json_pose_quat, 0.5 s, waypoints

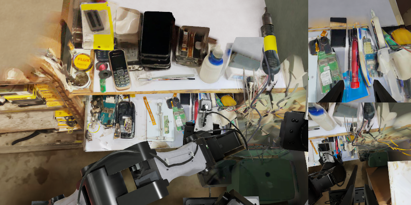R 181 -305 336, 41 -5 -91, -13 -99 0, 16. L 254 -171 40, 64 -10 -77, -11 -99 4, 48. Camera 58 -25 877, 31 -1 -95, -2 -100 0
{"right": {"position": [0.181, -0.305, 0.336], "rotation": [0.012, 0.975, -0.065, 0.210], "gripper": 0.016}, "left": {"position": [0.254, -0.171, 0.040], "rotation": [0.036, 0.938, -0.045, 0.341], "gripper": 0.048}}

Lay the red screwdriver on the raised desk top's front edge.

{"right": {"rotation": [0.013, 0.976, -0.061, 0.211]}, "left": {"position": [0.255, -0.170, 0.041], "rotation": [0.037, 0.939, -0.041, 0.339], "gripper": 0.028}}
